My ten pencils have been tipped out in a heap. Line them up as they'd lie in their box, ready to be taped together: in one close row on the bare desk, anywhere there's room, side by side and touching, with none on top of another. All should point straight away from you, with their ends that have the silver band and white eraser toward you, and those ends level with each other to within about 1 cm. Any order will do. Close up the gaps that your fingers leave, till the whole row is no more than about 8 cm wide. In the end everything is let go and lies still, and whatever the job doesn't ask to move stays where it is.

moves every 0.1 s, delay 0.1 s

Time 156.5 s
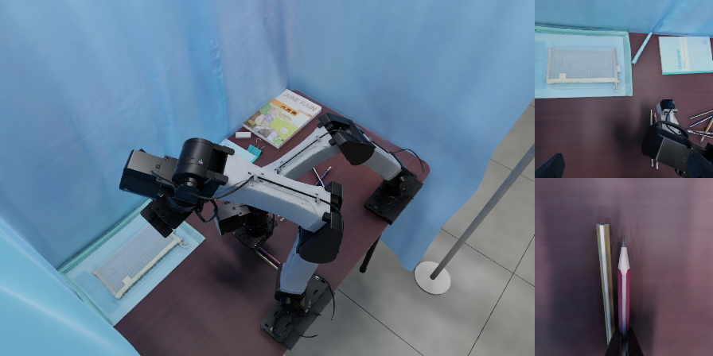C552 R485745375497600498567503574006 L448667360470585543567486573094

R503504507501499497495
R504508507501499497495
R503509507
R503510506
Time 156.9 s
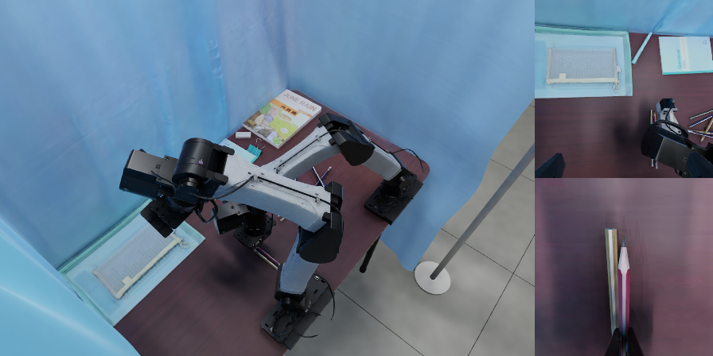C552 R485746375498600498567503574006 L448667360470585543567486573094

R503507506
R503506506
R503505506
R503505506
R503505506
R503505506
R503505506
R503505505
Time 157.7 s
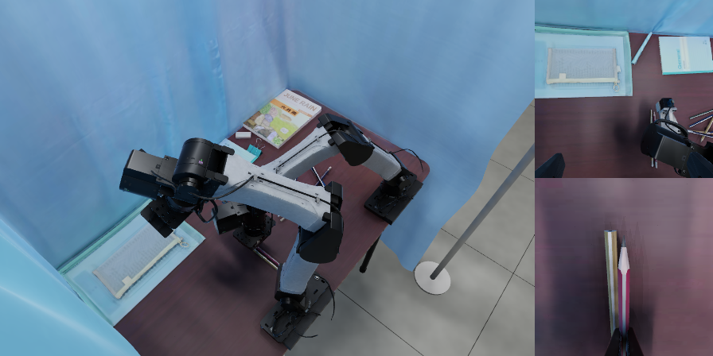C552 R485746376498600498567502575006 L448667360470585543567486573094

R503504504
R502503501
R502502500
hold
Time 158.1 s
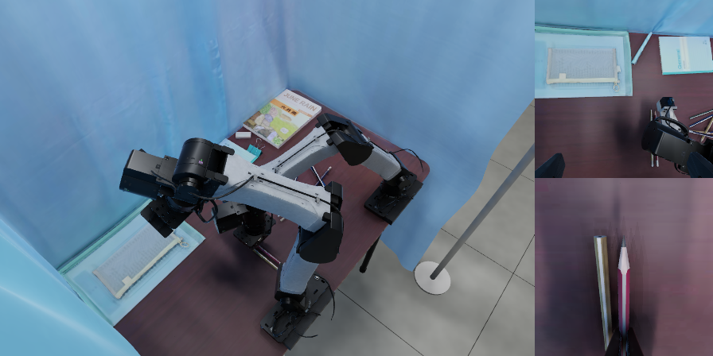C552 R485747377500600499566501575006 L448667360470585543567486573094

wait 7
R500502500
R501504500
R501503500
R500502500
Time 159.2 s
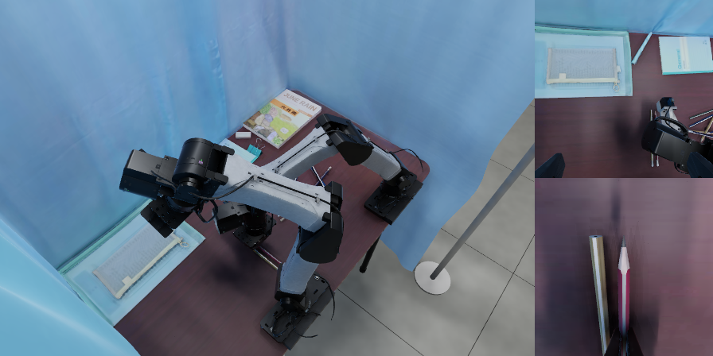C552 R486748377500600499566501575006 L448667360470585543567486573094

hold
hold
R499500499500500500514
R499500499500500500505
hold
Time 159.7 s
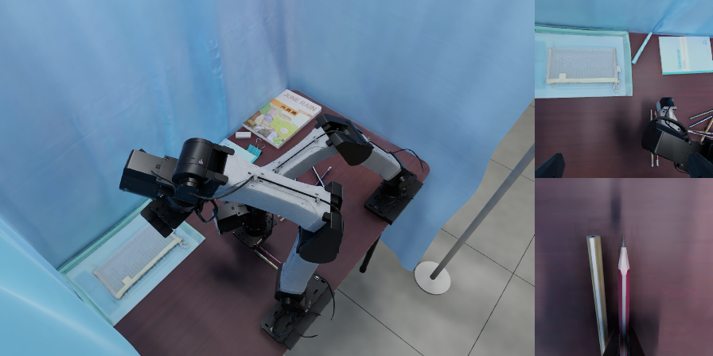C552 R486748377500600499566501575011 L448667360470585543567486573094

hold
hold
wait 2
R500488500
R500476500
